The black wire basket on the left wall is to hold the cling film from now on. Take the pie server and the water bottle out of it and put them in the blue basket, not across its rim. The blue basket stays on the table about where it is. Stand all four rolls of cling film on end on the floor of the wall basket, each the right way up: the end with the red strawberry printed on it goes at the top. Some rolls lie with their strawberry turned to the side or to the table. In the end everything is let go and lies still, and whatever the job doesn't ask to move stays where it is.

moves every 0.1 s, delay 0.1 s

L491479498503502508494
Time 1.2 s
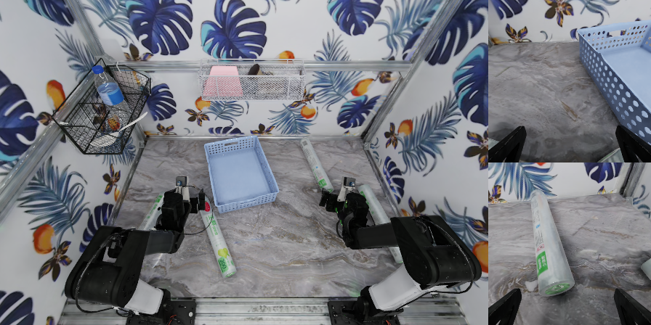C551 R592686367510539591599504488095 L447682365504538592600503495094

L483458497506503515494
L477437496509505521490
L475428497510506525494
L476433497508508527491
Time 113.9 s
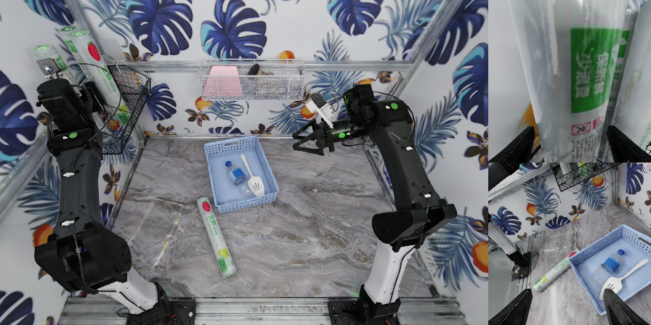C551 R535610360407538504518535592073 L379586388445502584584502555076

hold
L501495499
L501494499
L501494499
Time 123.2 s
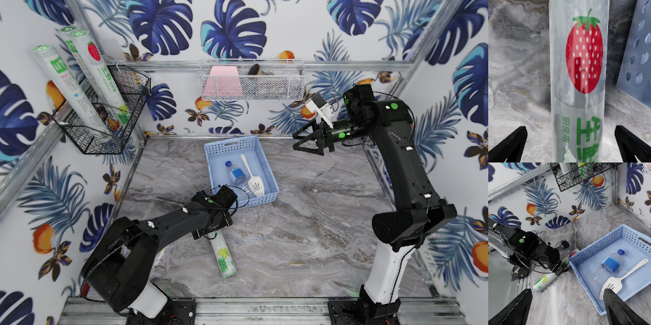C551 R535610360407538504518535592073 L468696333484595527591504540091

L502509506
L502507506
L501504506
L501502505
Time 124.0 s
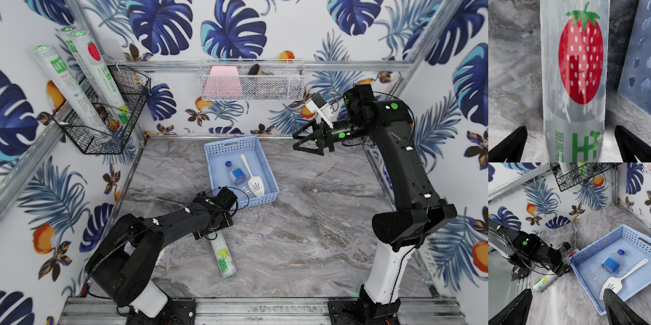C551 R535610360407538504518535592073 L469698335485595529591502540091

hold
hold
hold
hold
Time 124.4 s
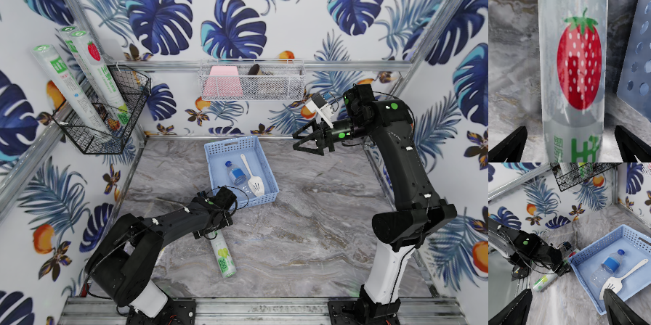C551 R535610360407538504518535592073 L469698335486595529592502540091

hold
hold
L500500499499500500460
L500500499499500500460
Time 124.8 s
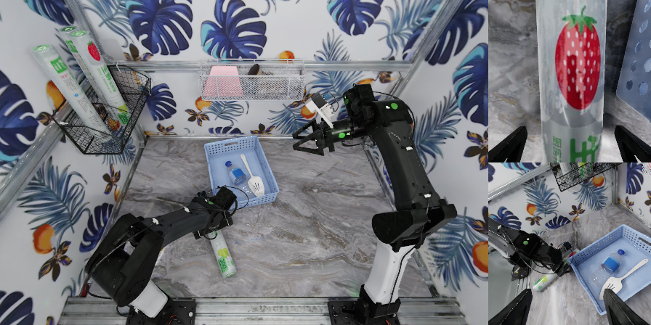C551 R535610360407538504518535592073 L469699335486595529592501540073

L500500499500500500460
L500499500500500500460
L500499500500500500460
L500499500500500500460
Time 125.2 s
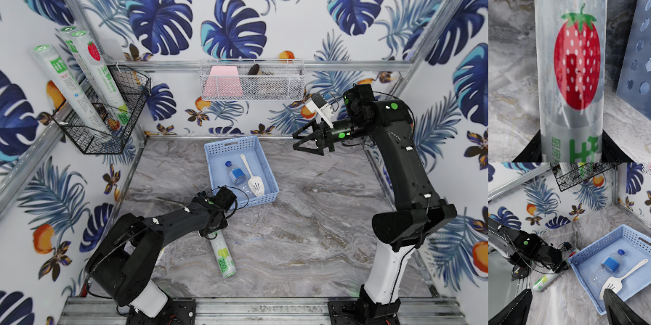C551 R535610360407538504518535592073 L469699335486595529592501540048

L500499500500500500460
L493480490
L486460480
L481441475502500500490
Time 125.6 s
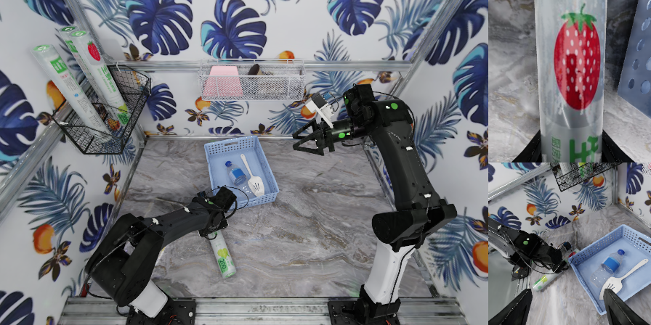C551 R535610360407538504518535592073 L468696333486595527592503540048

L478429475504500500490
L477428486508501503490
L476427496511502505490
L475428509517502508490
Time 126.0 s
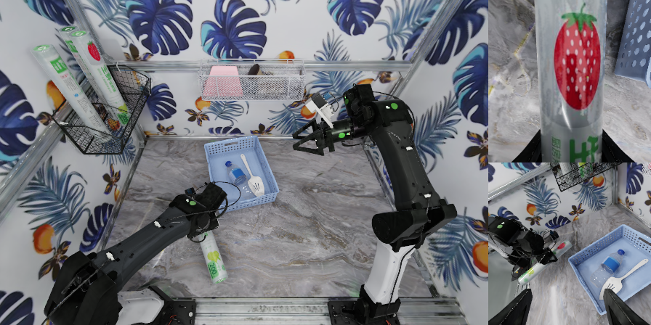C551 R535610360407538504518535592073 L462676327487594533592499539048

L473427518521502509490
L473426526524502510490
L474423530527502511490
L475421533529502511490
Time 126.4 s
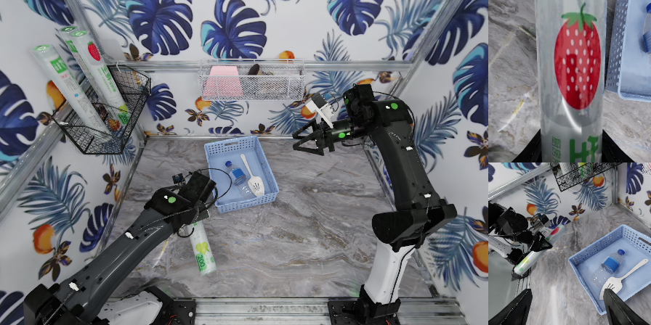C551 R535610360407538504518535592073 L455658333482585549593499536048

L476418534530503510490
L483436527525502507490
L484431529526502507490
L485426531528502507490
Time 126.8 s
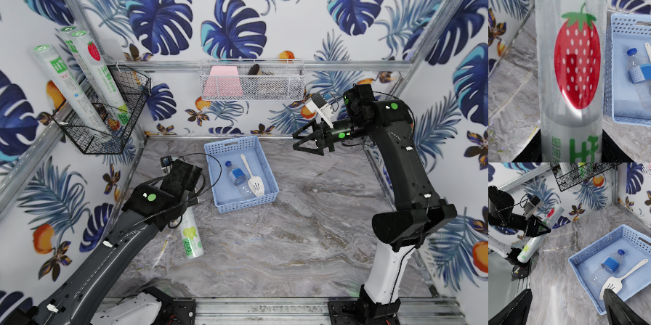C551 R535610360407538504518535592073 L449644339477574563595502532048

L487434527526501504490
L486424529530501504490
L485418530532502505490
L487426526528501503490
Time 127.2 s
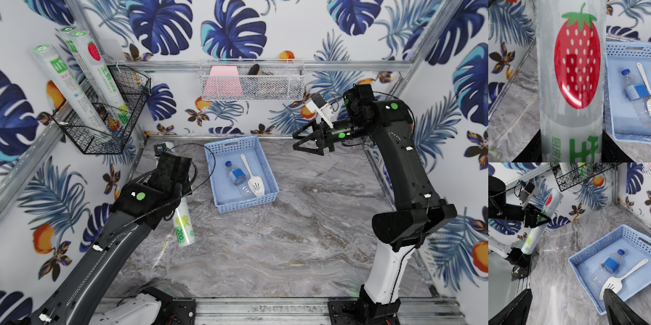C551 R535610360407538504518535592073 L445633346475564573595504530048

L487416528532501503490
L492431519527501501490
L489420523530502502490
L487410526534503503490
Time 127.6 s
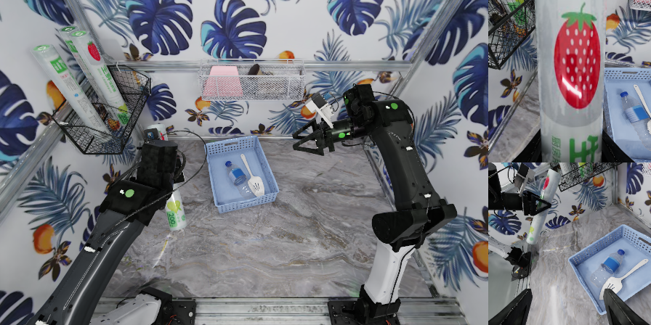C551 R535610360407538504518535592073 L441622352473552581596504529048

L490417522531503502490
L491410525534504502490
L498428518527504501490
L493418522531504502490
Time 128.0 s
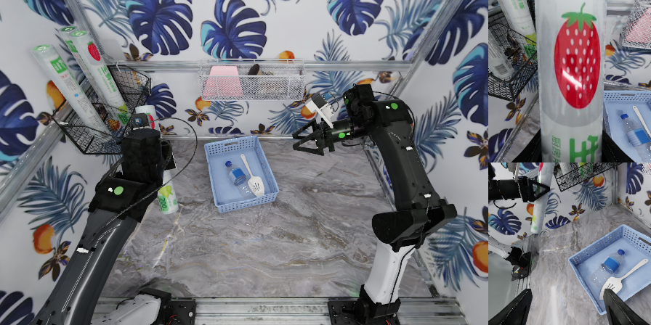C551 R535610360407538504518535592073 L436609359473537589596504528048

L497427515527504501490
L492413518532504503490
L497422512529504502490
L493410515534504503490
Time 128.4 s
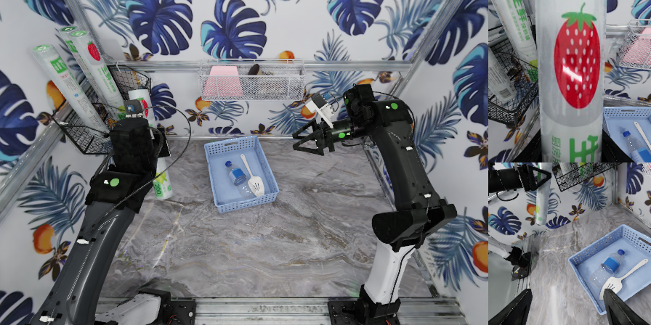C551 R535610360407538504518535592073 L433600365473527593596504526048

L497421509530504502490
L493408513534505503490
L497418506530505502490
L499426501527504502490
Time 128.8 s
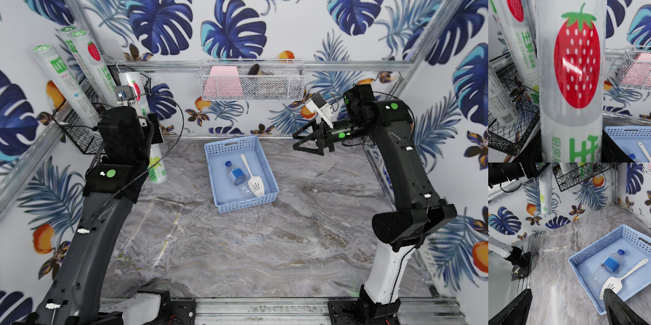C551 R535610360407538504518535592073 L429591371474515595597504526048

L498417502530505503490
L499423500528504503490
L499428497527503502490
L498418499530504504490
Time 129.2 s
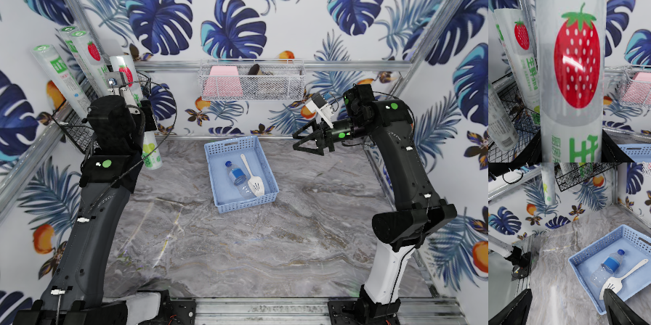C551 R535610360407538504518535592073 L427585375475507597597503524048

L499423497528504503490
L499427495527503503490
L498418496530504505490
L500422493528504504490
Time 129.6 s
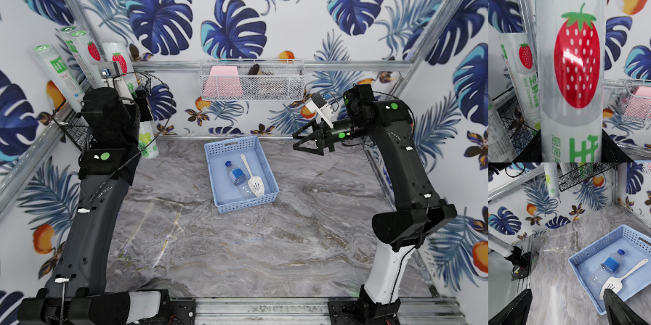C551 R535610360407538504518535592073 L426578378477499597597503523048

L500427491527504503490
L498418492530504505490
L500423490528504505490
L501427488527503504490
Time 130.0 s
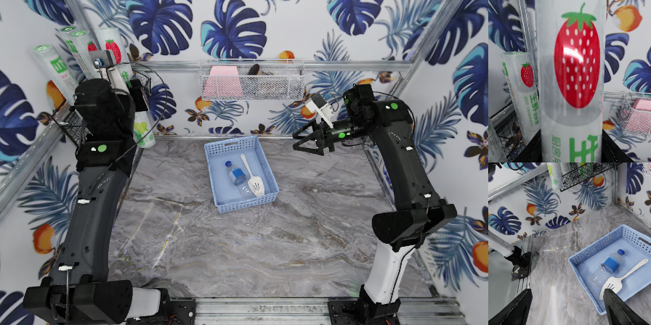C551 R535610360407538504518535592073 L423570383478489597597503522048

L506440481523503504490
L508445479521504503490
L508446479520503503490
L507447479520503503490
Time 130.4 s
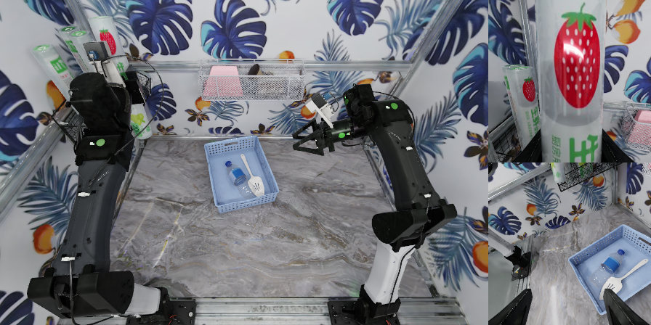C551 R535610360407538504518535592073 L423568384479486597598503521048

L505450479519502502490
L504456481517501502490
L503466484513501501490
L502475487510500501490
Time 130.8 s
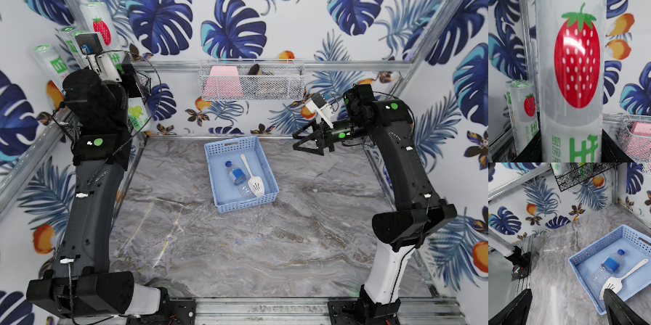C551 R535610360407538504518535592073 L424559381481475595598502520048

L501483491506500501490
L501492495503500500490
hold
L500505503
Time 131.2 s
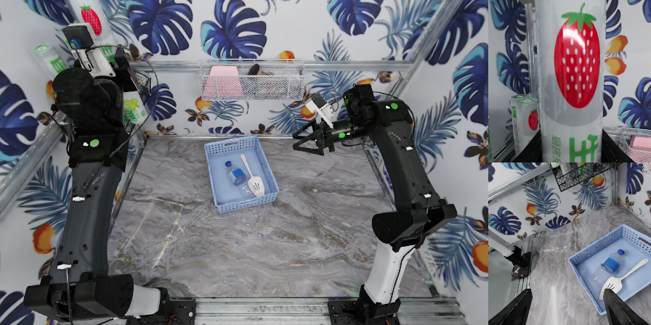C551 R535610360407538504518535592073 L424553378482468593598501520048

L499507504
L499507504
L500506504
L500506504
L499506504
L499506503
L499506503
L500505503
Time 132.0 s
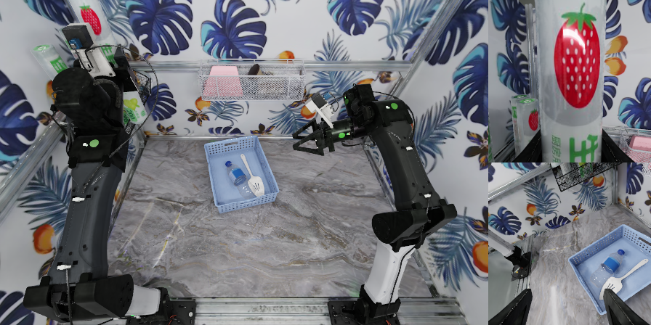C551 R535610360407538504518535592073 L424554378482469593598502520048

L500504503
L500503502
L499502502
L499502502
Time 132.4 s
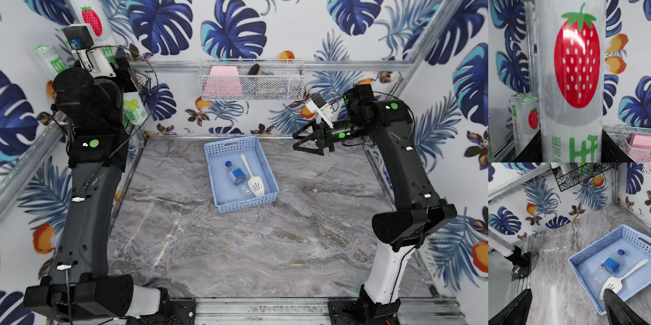C551 R535610360407538504518535592073 L424554379482470593598502520048

L499502502
L500502502
L500502502
L500501502
L499502502
L499502502
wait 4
L485501501501496500490
L470503502501493500490
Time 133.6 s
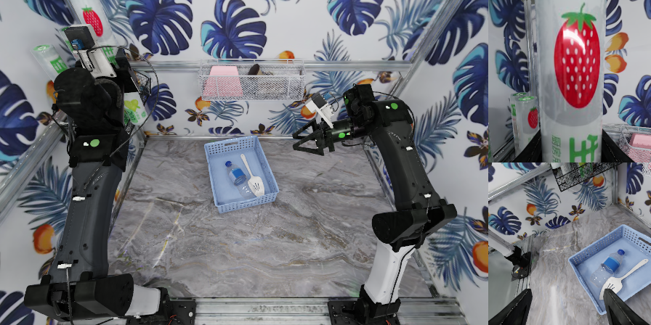C551 R535610360407538504518535592073 L424555379481470594598502520048

L457504504501490500490
L467503503501493500490
L469502503501493500490
L468499501502493500490
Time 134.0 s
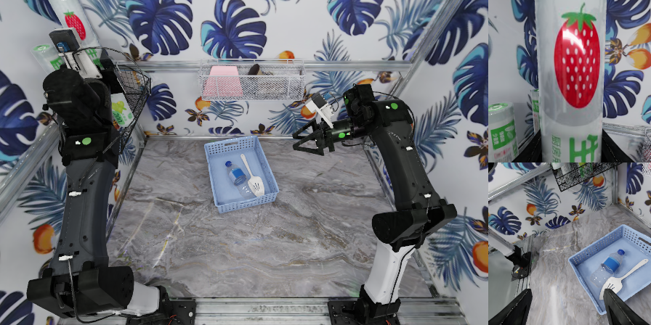C551 R535610360407538504518535592073 L410558381471472592595502531048

L461497500503491501490
L459504498504490501490
L463509497504490501490
L476508495505493502490
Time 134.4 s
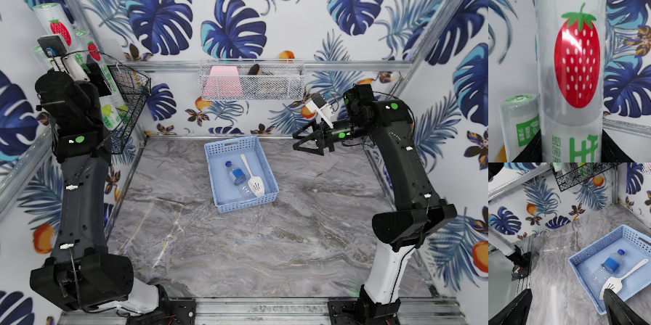C551 R535610360407538504518535592073 L397563382461473588591502540048

L483516495504493502490
L488522493505493502490
L493514492505495502490
L495507487506495503490
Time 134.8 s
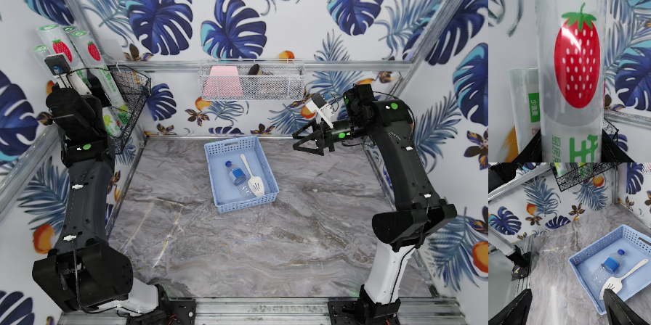C551 R535610360407538504518535592073 L392578385456478587589502545048

L498493482509496505490
L499492481509497505490
L500489482508498504490
L501489484507498504490
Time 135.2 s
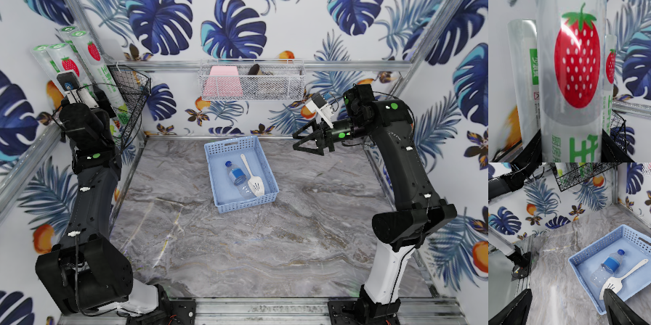C551 R535610360407538504518535592073 L391583384454476585588502548048

L501489484506499503490
L501491485506499503490
L501493486505499502490
L500496488504499502490
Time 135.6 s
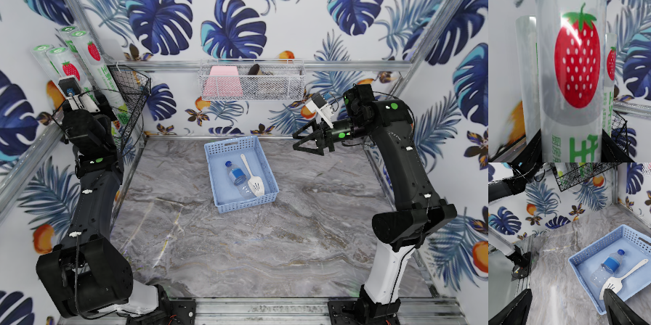C551 R535610360407538504518535592073 L391584382454472584587501548048

L500499490502499502490
L499501491
L499503492
L499503493500499501529
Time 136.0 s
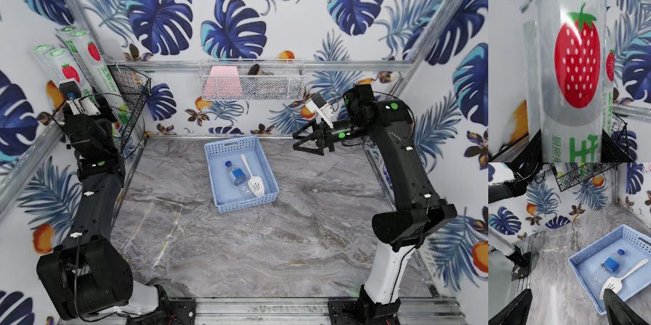C551 R535610360407538504518535592073 L391584381454469583587501549048

L498503495499499500529
L498503496498499500526
L497506497496499500500
L497508498496499499500
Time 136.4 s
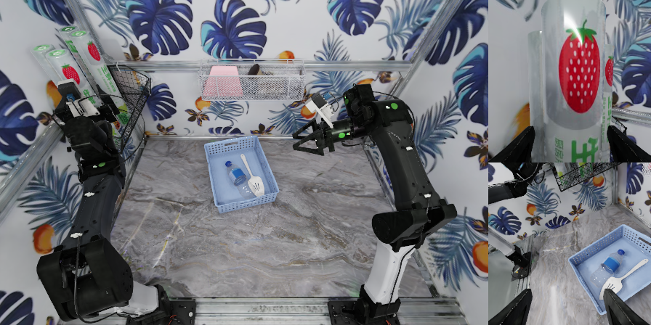C551 R535610360407538504518535592073 L391582380454466582587500549076

L497509498495499499500
L498509499495500499500
L498511501495500499500
L499511503495500499500
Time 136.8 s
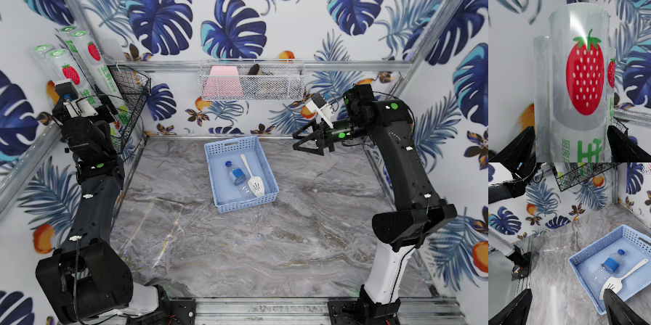C551 R535610360407538504518535592073 L391582379453466582587500549076

L500509504496500500500
L501505503
L501502502
L501500501
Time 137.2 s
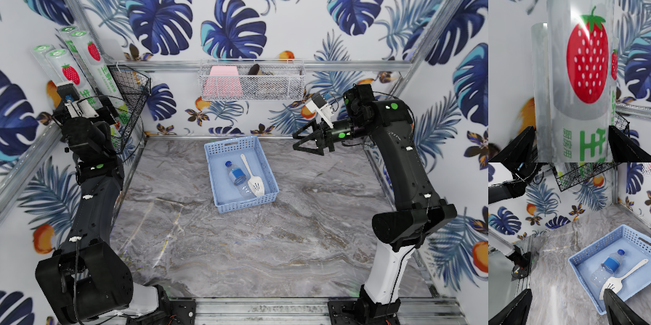C551 R535610360407538504518535592073 L390584379453470583587501550076

L501500501
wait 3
L509497489
L516494476
L521489465
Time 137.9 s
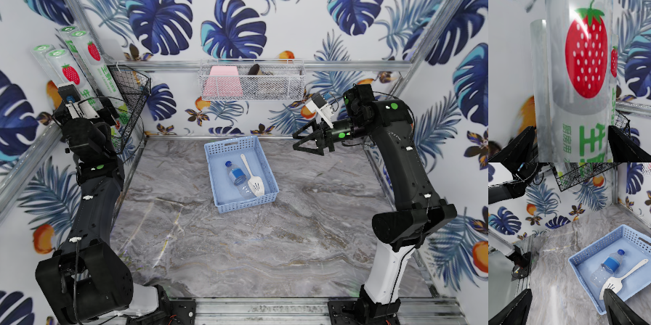C551 R535610360407538504518535592073 L391586378453472584587503550076

L526480461
L527480462
L524489469
L515499481498498498500
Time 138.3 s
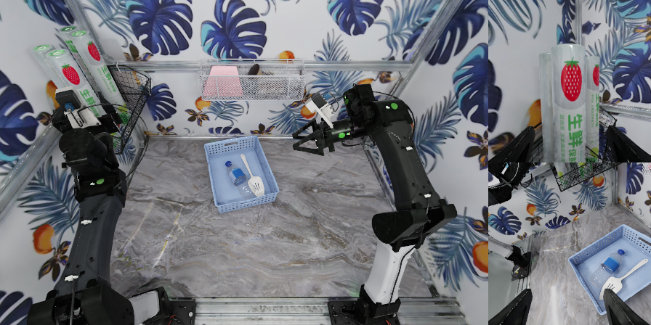C551 R535610360407538504518535592073 L402578365456466583588502547076

L511502487497497498500
L508504489497497498500
L509503489497497498500
L508500487498498499500
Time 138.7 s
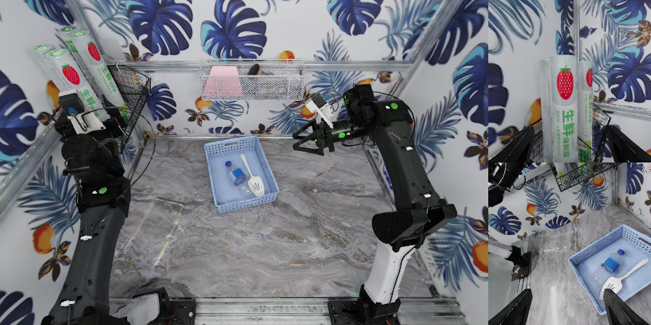C551 R535610360407538504518535592073 L406578361455468583588502548076

L507498488
L505500491
L504501493
L504502494
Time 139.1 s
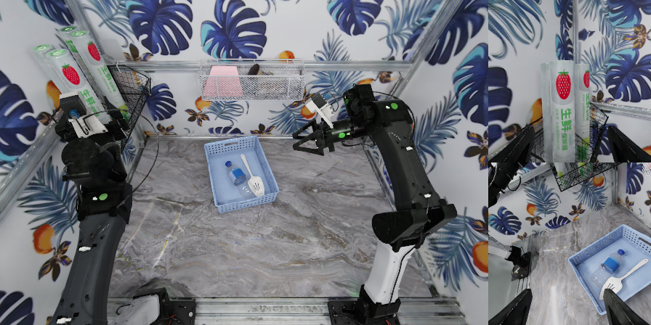C551 R535610360407538504518535592073 L409576358455468583588502548076

L504501494
L504501493
L502501495
L500501497
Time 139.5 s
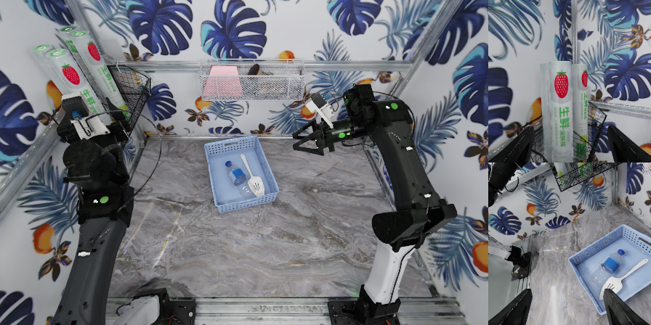C551 R535610360407538504518535592073 L411576356455468583588502548076

L498502499
L498502500
L499502499
L499501499
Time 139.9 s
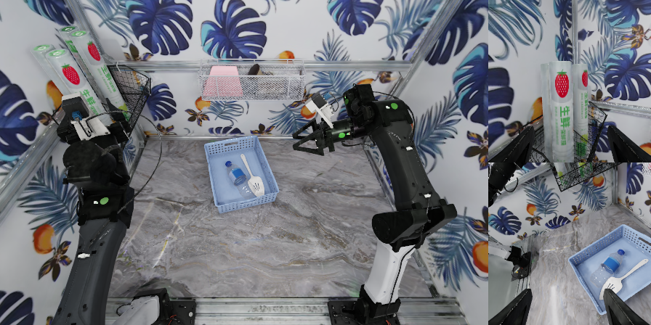C551 R535610360407538504518535592073 L411576356455468583587502549076

hold
hold
hold
hold
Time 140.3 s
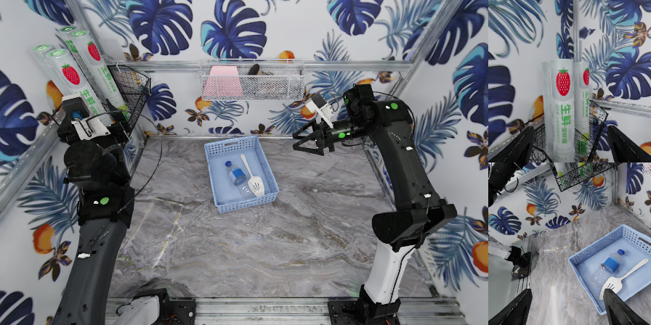C551 R535610360407538504518535592073 L410576356454469583587502549076

hold
hold
hold
hold
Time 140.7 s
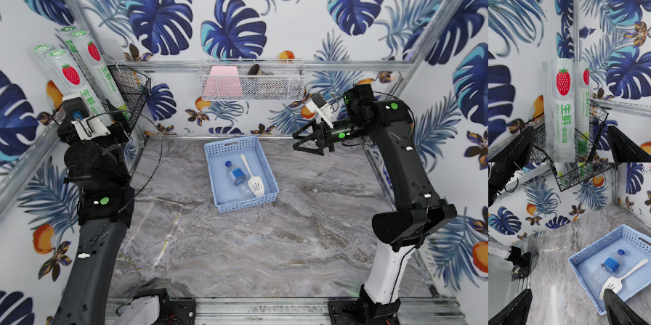C551 R535610360407538504518535592073 L410576356453469583587502549076

hold
hold
hold
hold
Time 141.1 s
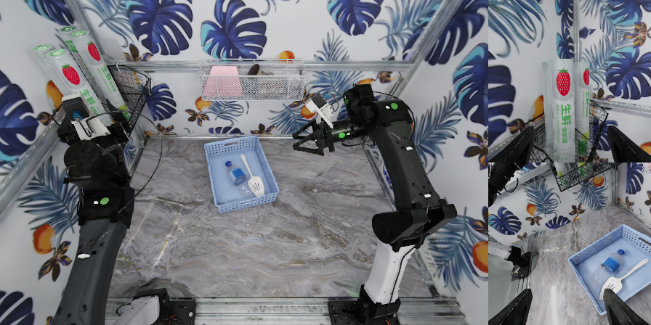C551 R535610360407538504518535592073 L410576356453469583587502549076

hold
hold
hold
hold
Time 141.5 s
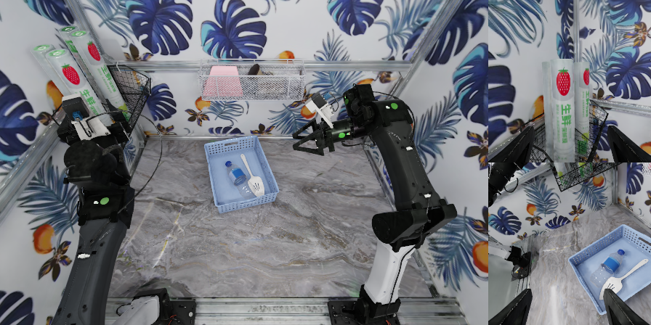C551 R535610360407538504518535592073 L410576356453469583587502549076

done
